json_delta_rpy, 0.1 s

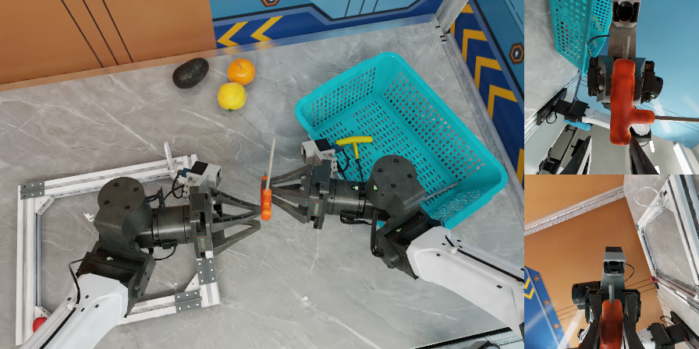R 344 -47 191, 35 93 -7, -33 5 -94, 19. L 302 -10 202, -9 -99 -8, 35 -10 93, 35. Camera 160 7 774, 34 -8 -94, -20 -98 1

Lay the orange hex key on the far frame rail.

{"right": {"position": {"x": -0.1, "y": 0.0, "z": -0.8}, "rotation": {"roll": -0.1, "pitch": 0.4, "yaw": 0.0}, "grip": 0.00}, "left": {"position": {"x": 0.3, "y": -1.9, "z": -0.2}, "rotation": {"roll": 0.0, "pitch": 0.1, "yaw": 0.0}, "grip": 0.39}}
